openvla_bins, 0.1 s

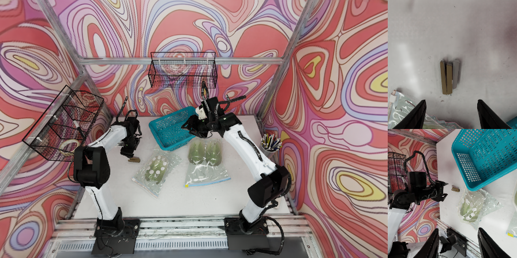R -31 3 746, -71 16 69, 67 47 58, 46. L -365 134 931, -20 59 78, 15 -77 62, 61. Camera 897, 0 -64 -77

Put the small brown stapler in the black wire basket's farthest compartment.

128 128 128 128 128 128 127 128 128 128 128 128 128 175
